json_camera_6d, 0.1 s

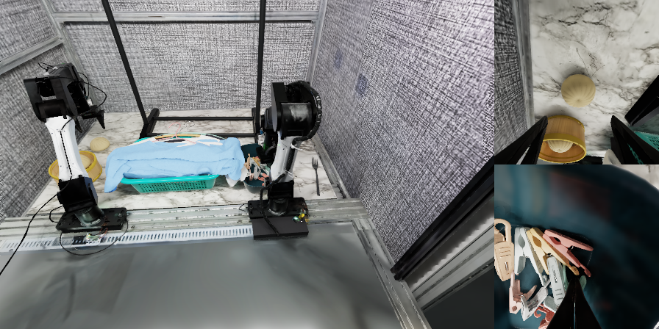R 89 2 976, -2 64 77, 95 -23 21, 0. L -683 -161 1033, 0 76 65, 94 -22 25, 86. Camera 669, 0 -75 -66
{"right": {"position": [0.089, 0.002, 0.976], "rotation": [-0.309, -0.738, 0.600, 0.951, -0.225, 0.212], "gripper": 0.000}, "left": {"position": [-0.683, -0.161, 1.033], "rotation": [-0.330, -0.612, 0.719, 0.944, -0.216, 0.249], "gripper": 0.086}}

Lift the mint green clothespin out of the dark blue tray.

{"right": {"position": [0.080, 0.003, 0.973], "rotation": [-0.299, -0.748, 0.593, 0.954, -0.221, 0.202], "gripper": 0.000}, "left": {"position": [-0.683, -0.161, 1.033], "rotation": [-0.330, -0.612, 0.719, 0.944, -0.216, 0.249], "gripper": 0.086}}
